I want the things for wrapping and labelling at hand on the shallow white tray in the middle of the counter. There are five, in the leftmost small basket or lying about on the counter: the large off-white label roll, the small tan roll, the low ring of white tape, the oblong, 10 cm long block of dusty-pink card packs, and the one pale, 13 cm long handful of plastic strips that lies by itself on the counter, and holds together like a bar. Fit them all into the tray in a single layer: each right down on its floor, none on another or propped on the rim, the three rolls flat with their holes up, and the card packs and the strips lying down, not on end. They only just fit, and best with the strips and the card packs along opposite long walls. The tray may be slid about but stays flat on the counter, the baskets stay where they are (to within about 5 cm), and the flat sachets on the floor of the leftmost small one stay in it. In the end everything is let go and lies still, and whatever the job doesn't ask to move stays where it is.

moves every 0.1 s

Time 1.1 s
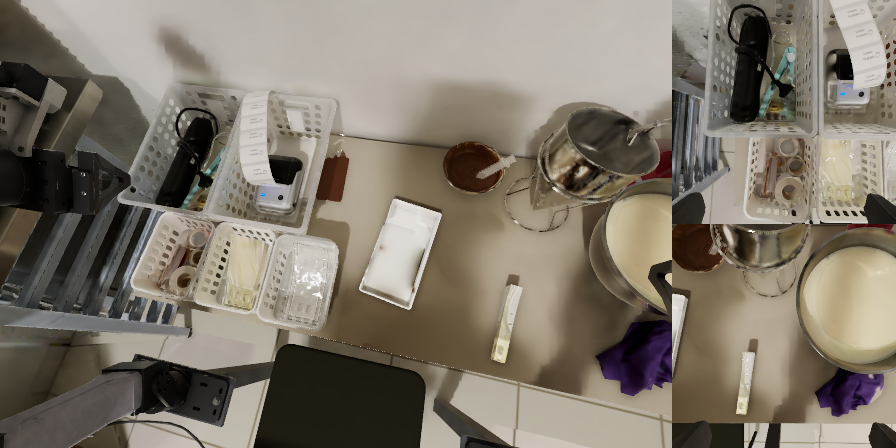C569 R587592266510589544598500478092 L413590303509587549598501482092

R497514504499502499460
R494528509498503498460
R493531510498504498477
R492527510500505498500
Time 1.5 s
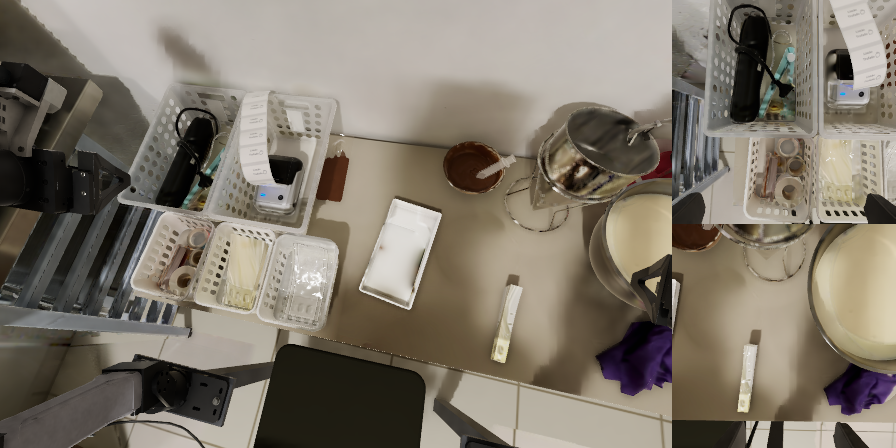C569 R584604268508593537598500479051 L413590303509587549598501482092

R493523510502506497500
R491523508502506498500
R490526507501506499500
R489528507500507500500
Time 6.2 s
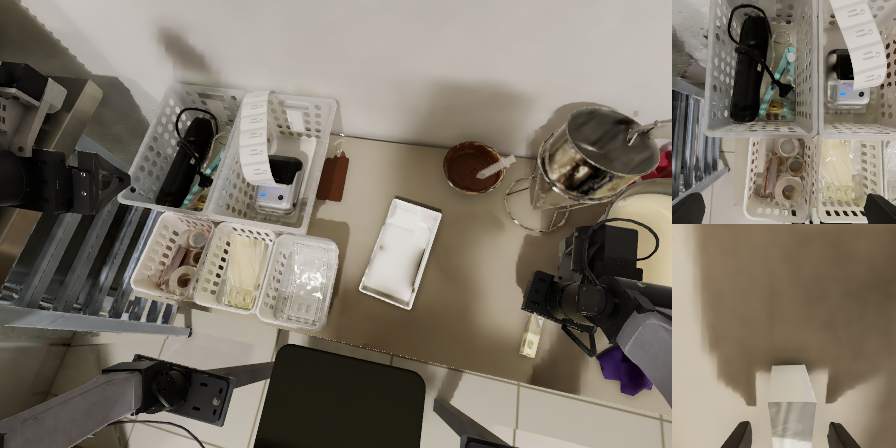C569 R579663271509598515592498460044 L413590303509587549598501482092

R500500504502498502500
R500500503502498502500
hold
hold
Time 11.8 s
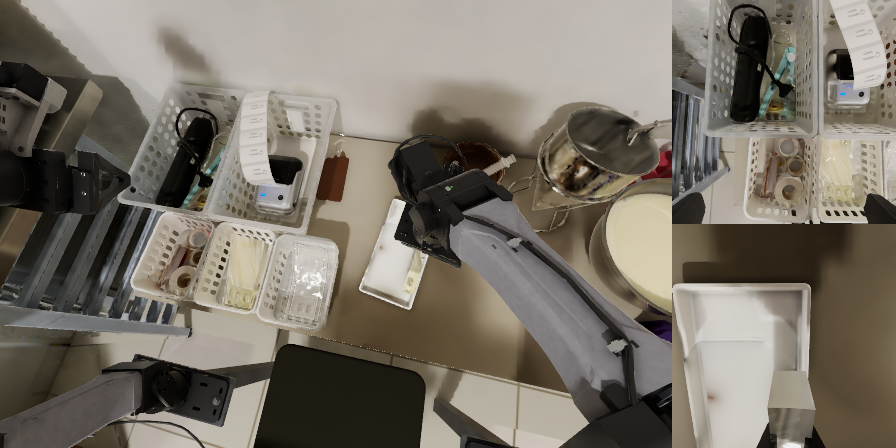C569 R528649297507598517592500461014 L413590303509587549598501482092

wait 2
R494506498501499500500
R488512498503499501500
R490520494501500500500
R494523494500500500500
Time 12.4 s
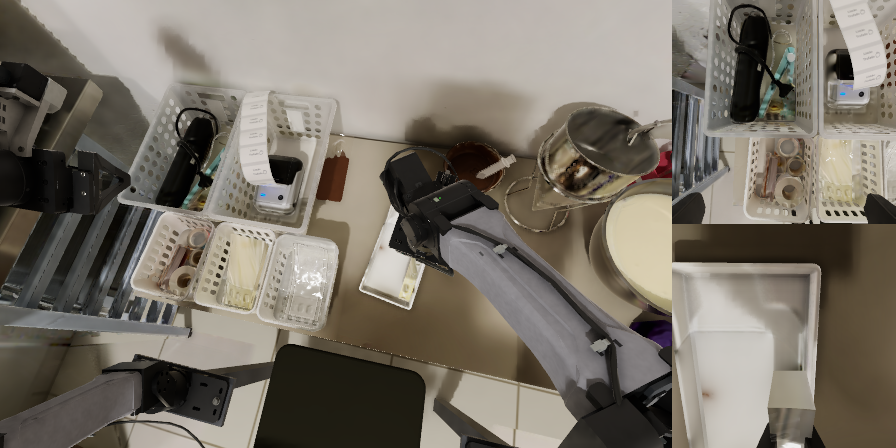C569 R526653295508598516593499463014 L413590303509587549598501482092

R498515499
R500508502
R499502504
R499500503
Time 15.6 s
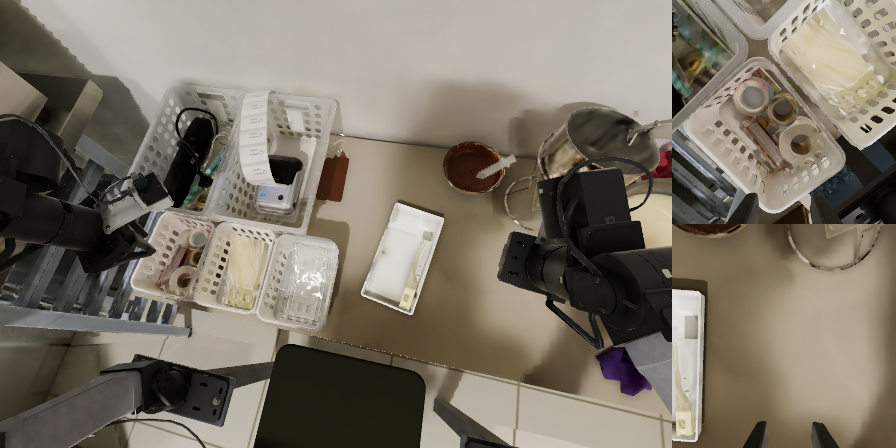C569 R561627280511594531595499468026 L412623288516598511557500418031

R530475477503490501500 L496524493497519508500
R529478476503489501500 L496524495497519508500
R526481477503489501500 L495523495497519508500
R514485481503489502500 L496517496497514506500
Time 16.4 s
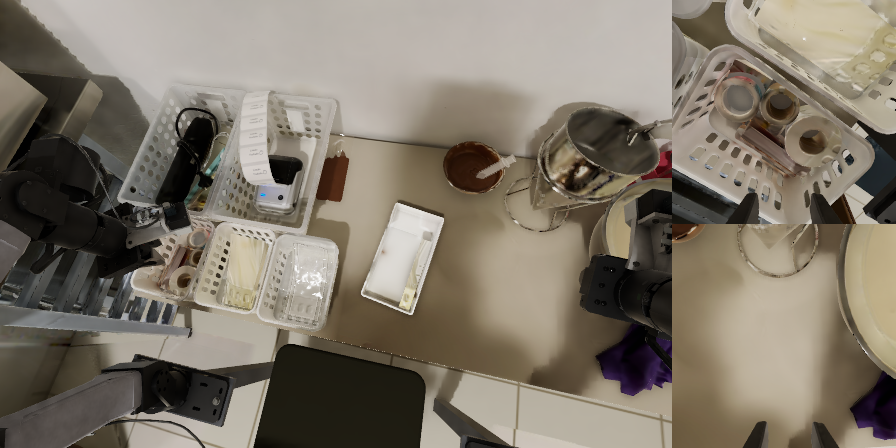C569 R579621272512593535596498473026 L411634287510599506536502407031

R504492489503493502500 L498514494497506502500
R501492491504493502500 L499512494497506502500
R500492492504493502500 L499511494497505502500
R501492492504494502500 L498510494497505502500
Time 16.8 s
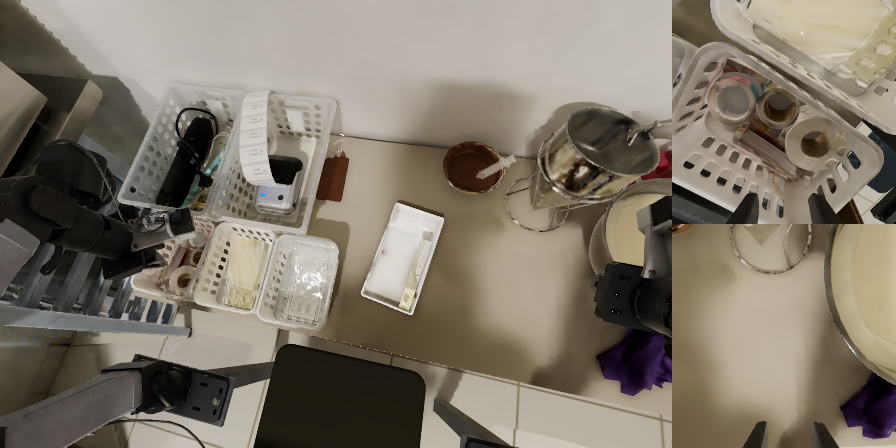C569 R582621270511593536597498475026 L410637287509599505533502405031

R501490493504494502500 L499510494497505501500
R500490494504495502500 L499510493496504501500
R497491495504495502500 L499508493496503501500
R494491495504495502500 L499506493496502501500
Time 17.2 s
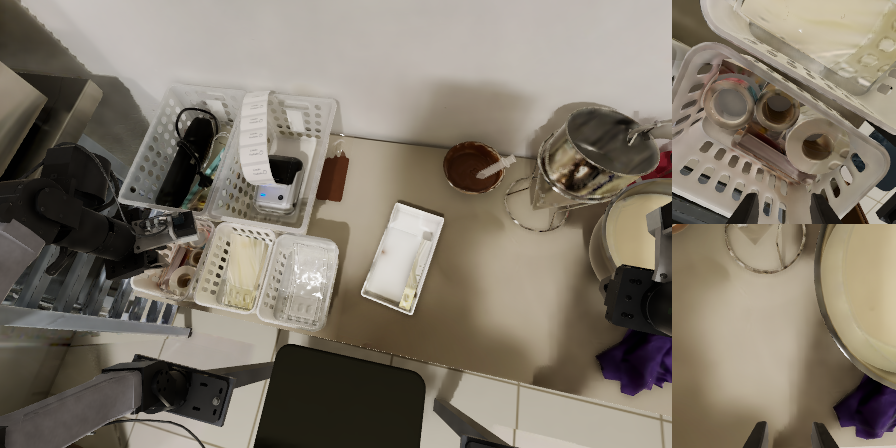C569 R584621270511593536597498476026 L410639287509599505530502405031

R493491496504495502500 L499504493497502501500
R493491496504496502500 L499504493496502501500
R494492496504496502500 L499504493496502501500
R494492496503496502500 L499504493496502501500
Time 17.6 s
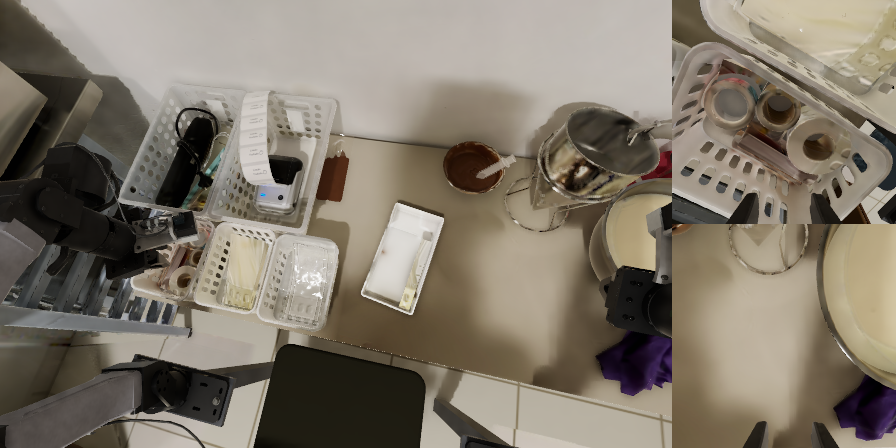C569 R583620269510592538597498478026 L410639287508600505530502405031

R495493496503497502500 L500504493496501501500
R496496498501498501500 L500502493497501501500
R498498499 L500501494
L501500495
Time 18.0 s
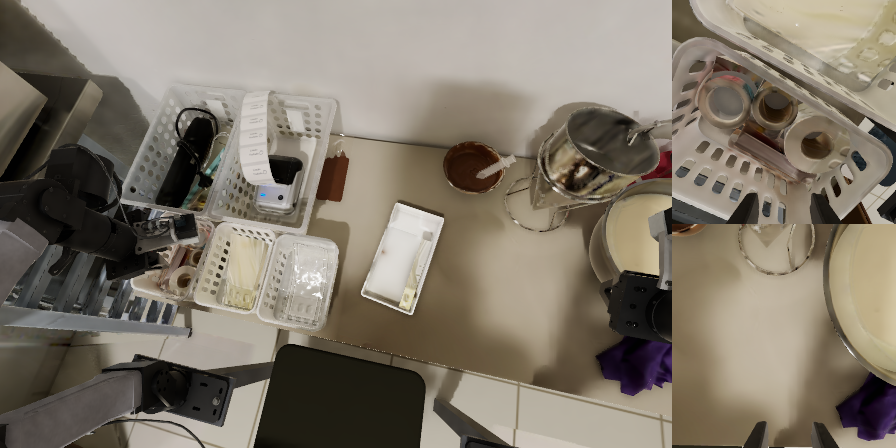C569 R582619268508592539598500480026 L410640287507600504529501404031

L501500495
L501500496
L501500496
L500500498
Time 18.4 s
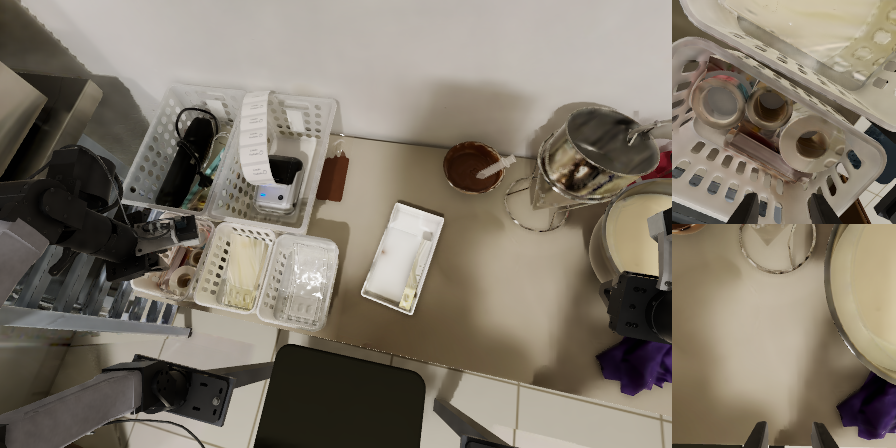C569 R582619268508592539598500480026 L410640286507600502528500404031

hold
hold
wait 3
L499514505503500500500
L498527508505500500500
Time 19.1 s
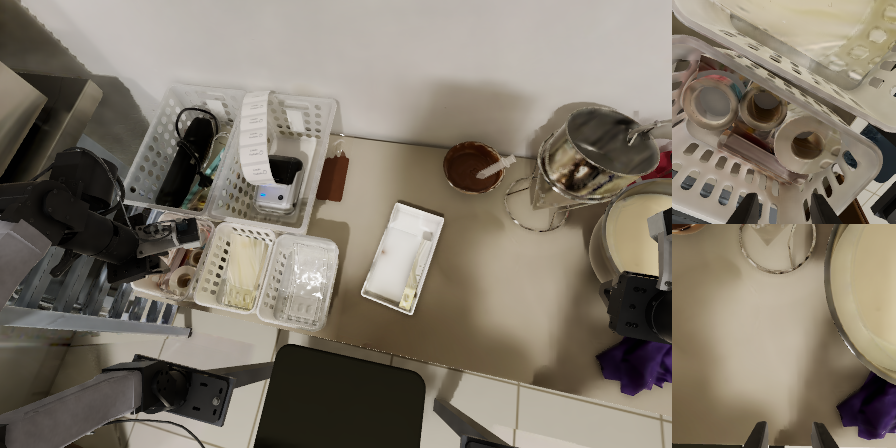C569 R582619268508592539598500480026 L410642284507600500528498404031

L498526511507500500500
L498522513507500500500
L499518513506500500500
L499519508504500500500
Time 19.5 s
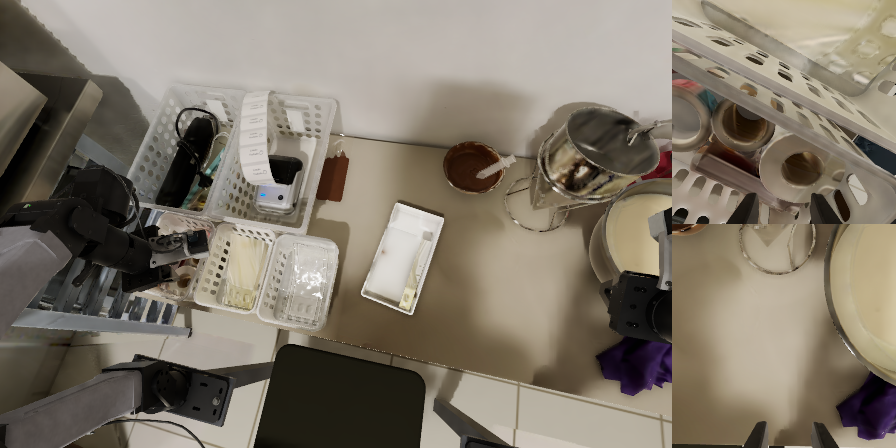C569 R582619268508592539598500480026 L410650283508600499528497404031

L499516506503500500500
L499510509504500500500
L499504512505500500500
L499502512505500500500
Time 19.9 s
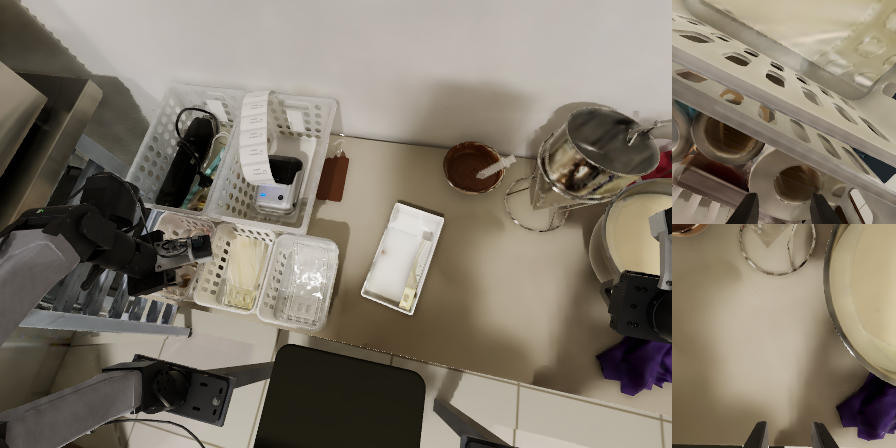C569 R582619268508592539598500480026 L410653282508600499528496404031

L499501511504499500500
L499501510504499500500
L499501509504499500500
L499504510504500500500
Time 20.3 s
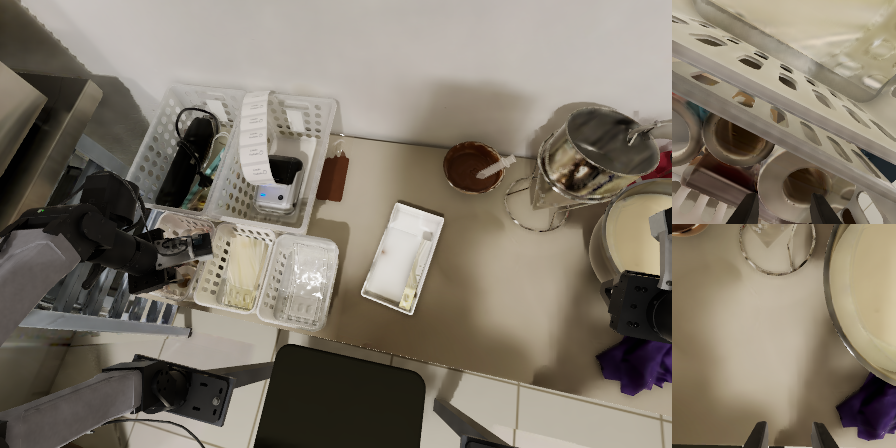C569 R582619268508592539598500480026 L410653283507600501528499404031

L499508509503500500500
L499507506
L500507504
L500507503
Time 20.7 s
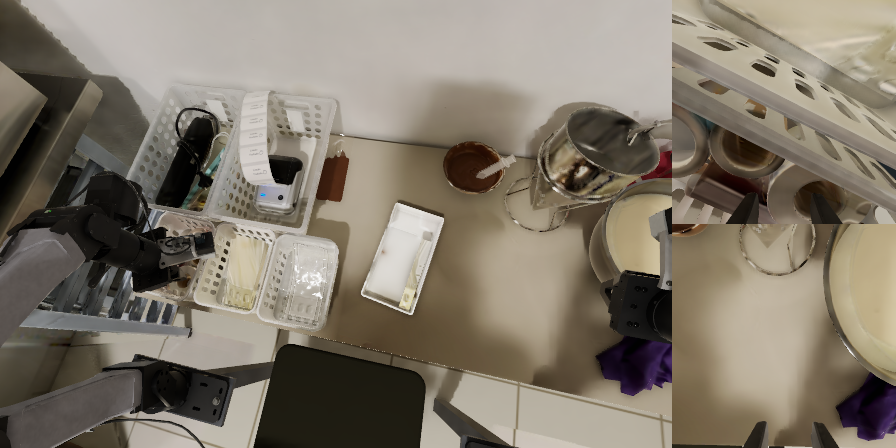C569 R582619268508592539598500480026 L410656285507600502528500404031

L500507502
L500507500
L500507500
L500506500500500499500
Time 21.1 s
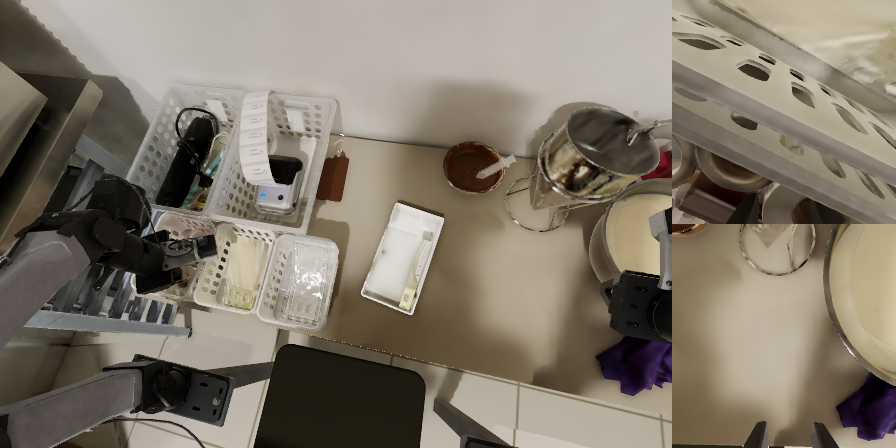C569 R582619268508592539598500480026 L410658284507600502528500404031

L500503501
L501501502
L501500502501500499494
L501500501501500500494
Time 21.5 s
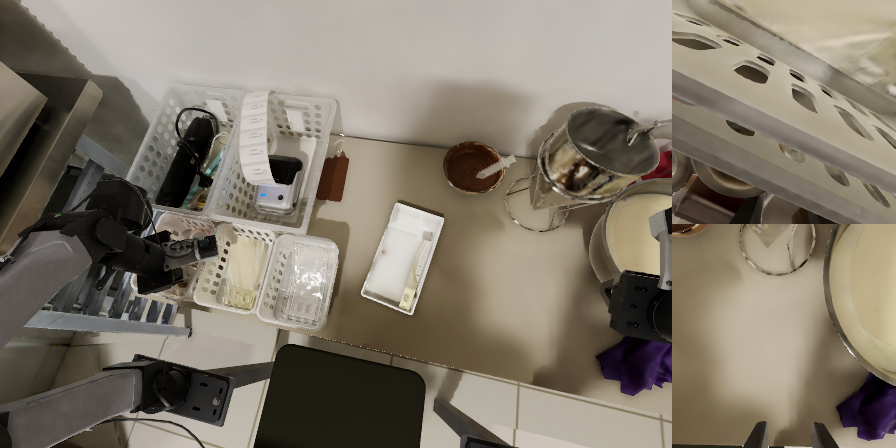C569 R582619268508592539598500480026 L410659284507600502528500404027

L501500501500500499488
L501500500500500499488
L501500500500500499489
L501500500500500499494
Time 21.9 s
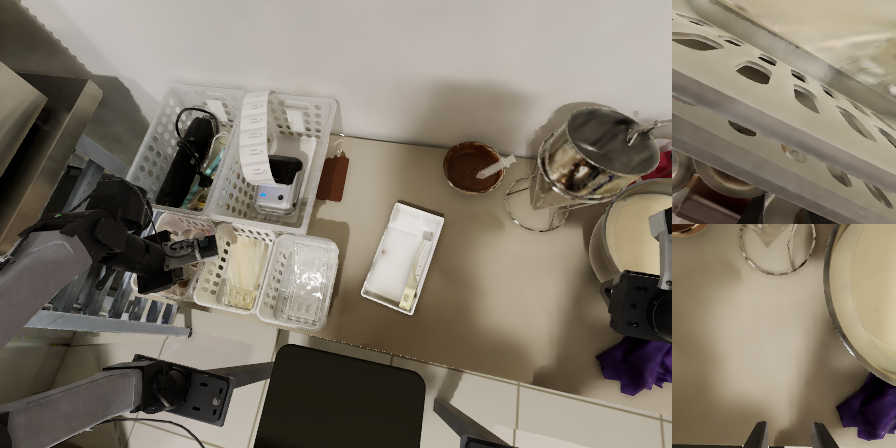C569 R582619268508592539598500480026 L410659284507600502528500404022

L501500500500500500494
L501500500500500499494
L501500500500500499504
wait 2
L501489498498500499500
L501479497496500499500
L501468495495500499500
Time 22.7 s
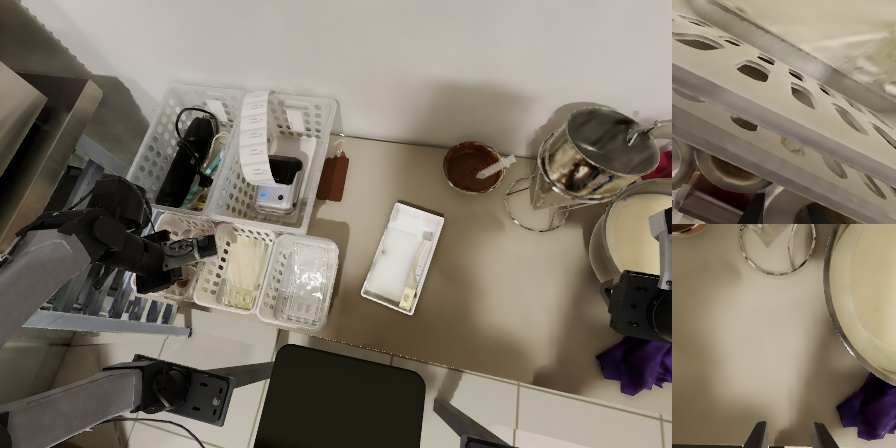C569 R582619268508592539598500480026 L410657284507600501528499404022

L501460493495500499500
L501452489495499499500
L502446486495499499500
L514439493499499500500
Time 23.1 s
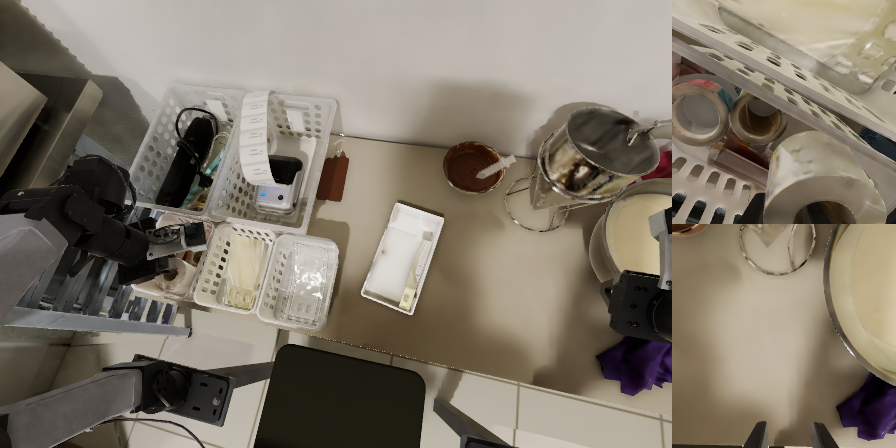C569 R582619268508592539598500480026 L410645286508600499528497404022

L526438500502498500500
L538454499502497500500
L543471496500495500500
L543483493499493500500
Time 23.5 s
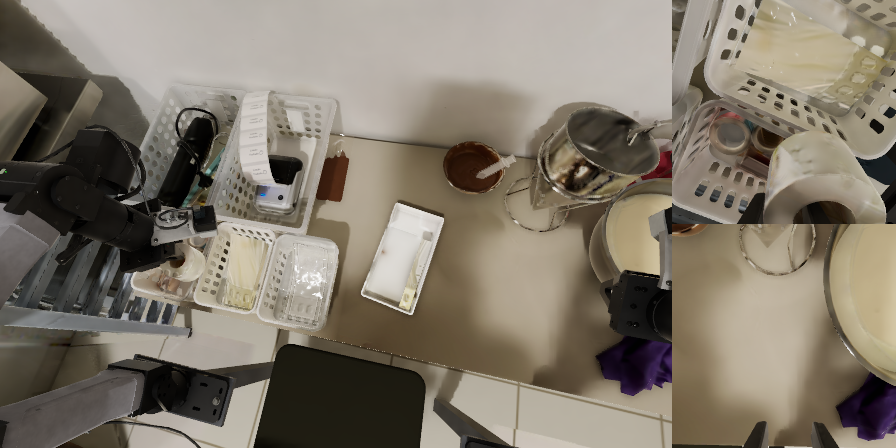C569 R582619268508592539598500480026 L422633288508600503524501403022

L529487495499492500500
L529488499500492501500
L533490501500492501500
L542490501500493501500
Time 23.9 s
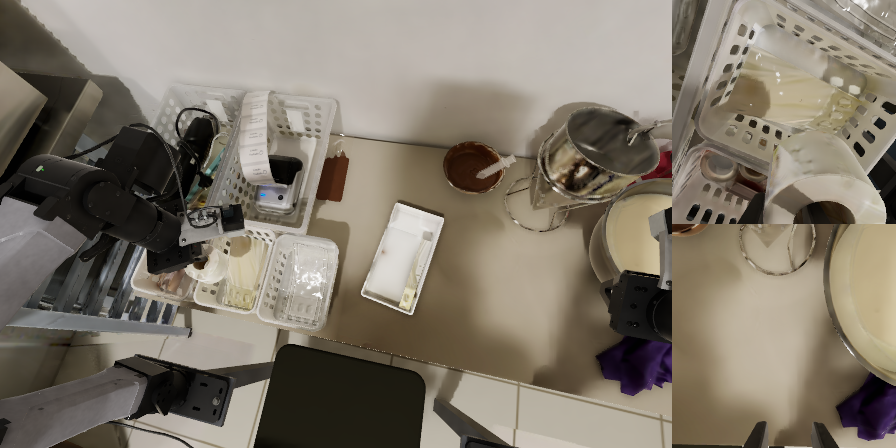C569 R582619268508592539598500480026 L433632287508600501526499403022

L530490502501493501500
L529489504501492501500
L532489504502492502500
L541489505502493502500
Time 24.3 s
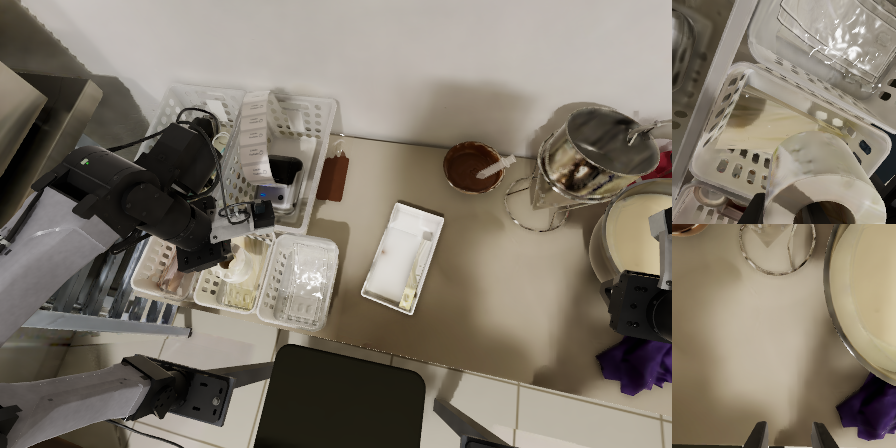C569 R582619268508592539598500480026 L445631287508600500528498404022

L530490503502494502500
L528490505502493502500
L531490505503493502500
L540489505503494502500
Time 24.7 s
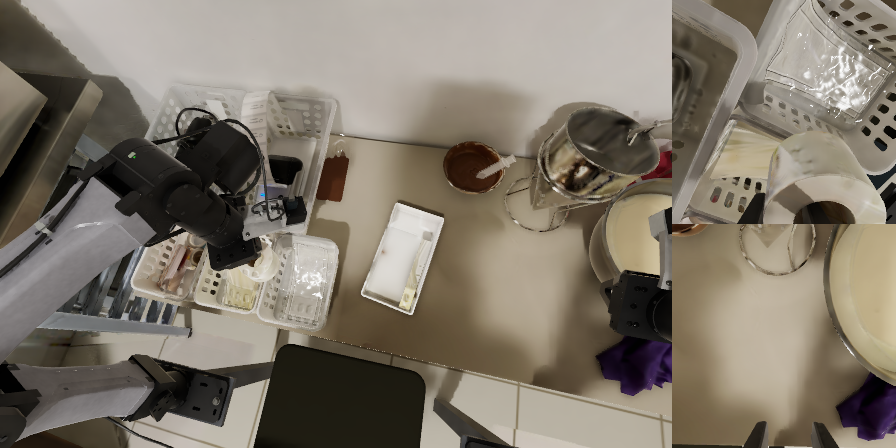C569 R582619268508592539598500480026 L456631287508600500529497404022

L529491503502494502500
L528490504502493503500
L530490504502493503500
L539490504503494503500
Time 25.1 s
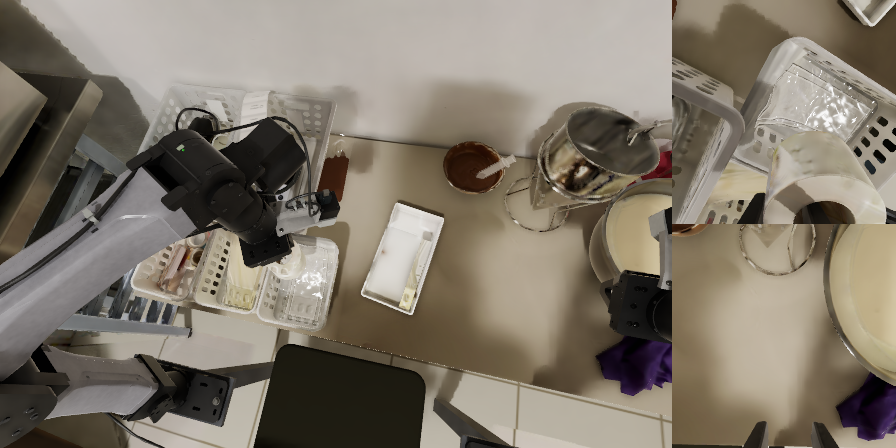C569 R582619268508592539598500480026 L468630288508600500531497405022

L542491501502495503500
L540491500502494504500
L539491501502494504500
L538491502502494504500
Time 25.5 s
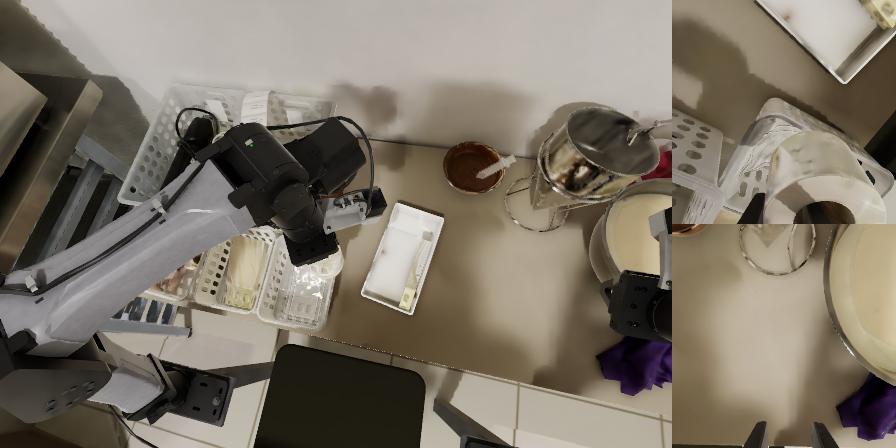C569 R582619268508592539598500480026 L484630288508600499532497405022

L538491504503494503500
L537492505503494502500
L524493503503494503500
L523500500503495503500
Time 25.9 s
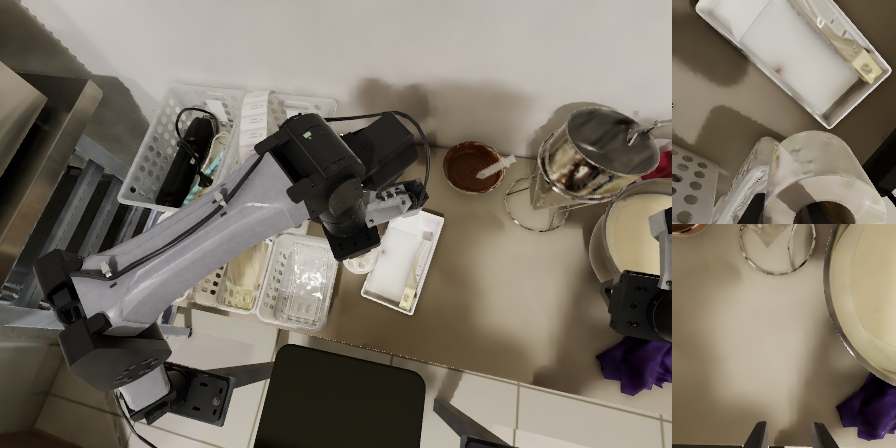C569 R582619268508592539598500480026 L497629290509600500534497406022

L524506499503495503500
L529510499503496502500
L523508500503496501500
L513510500503496502500
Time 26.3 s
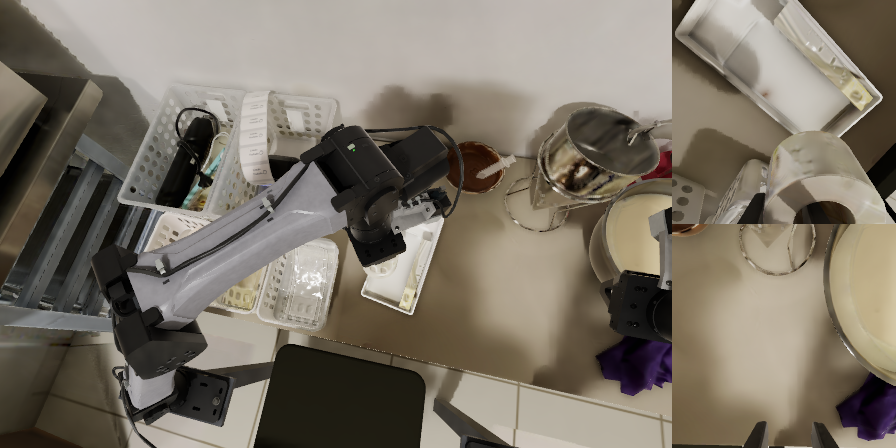C569 R582619268508592539598500480026 L505634289508600499535496406022

L507510501504496501500
L506512501504496500500
L505515500504497501500
L507511501505498500500
